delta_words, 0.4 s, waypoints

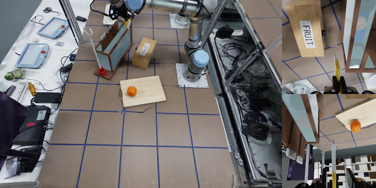R -51 637 981, -32 52 -79, 93 -1 -38, 34. L -79 618 922, 21 87 45, -92 2 38, 6. Camera 1017, 3 87 49, 100 -4 0

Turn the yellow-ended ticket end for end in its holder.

R right 9 up 14 away 20 tipaway 0 close 1 L left 62 up 18 away 68 tipnear 27 tipleft 12 close 6
